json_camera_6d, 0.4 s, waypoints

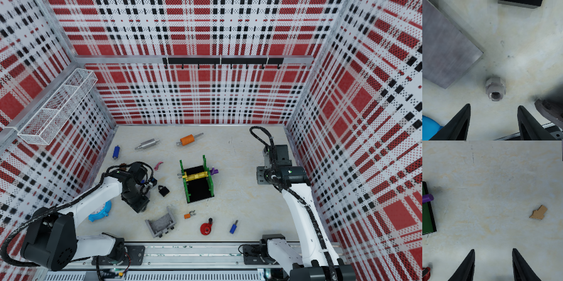R 223 145 761, -1 17 98, 100 -1 1, 43. L -325 296 835, -2 64 76, 81 46 -36, 54. Camera 879, 0 -65 -76
{"right": {"position": [0.223, 0.145, 0.761], "rotation": [-0.014, -0.985, 0.174, 1.000, -0.012, 0.011], "gripper": 0.043}, "left": {"position": [-0.325, 0.296, 0.835], "rotation": [0.586, -0.611, 0.533, 0.810, 0.461, -0.363], "gripper": 0.054}}

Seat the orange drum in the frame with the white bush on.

{"right": {"position": [0.223, 0.146, 0.762], "rotation": [-0.009, -0.984, 0.178, 1.000, -0.008, 0.010], "gripper": 0.044}, "left": {"position": [-0.320, 0.315, 0.864], "rotation": [0.587, -0.619, 0.522, 0.809, 0.459, -0.367], "gripper": 0.054}}
